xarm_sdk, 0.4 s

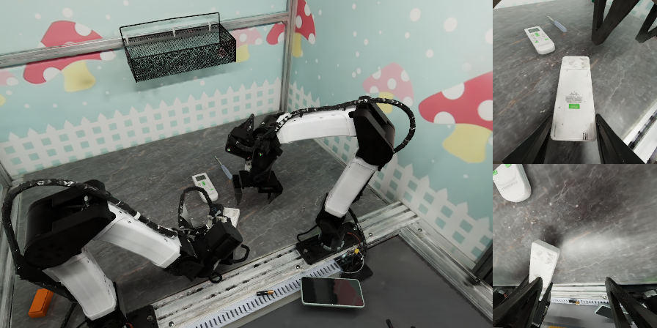R 168 -137 98, 5 15 -99, -25 -96 -15, 88. L 113 -10 45, 66 -47 -59, -57 -82 3, 54. Camera -416 156 759, 71 -33 -63, -43 -90 -1
right.set_servo_cartesian([168.5, -136.8, 97.8, -171.1, -0.4, -14.8])
right.set_gripper_position(806)
left.set_servo_cartesian([113.1, -10.4, 45.3, 177.0, -53.9, -32.1])
left.set_gripper_position(491)

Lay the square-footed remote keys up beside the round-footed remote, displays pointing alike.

right.set_servo_cartesian([202.4, -133.7, 123.3, -156.9, -21.4, 8.6])
right.set_gripper_position(812)
left.set_servo_cartesian([143.9, 1.1, 77.7, 144.9, -36.5, -2.1])
left.set_gripper_position(125)
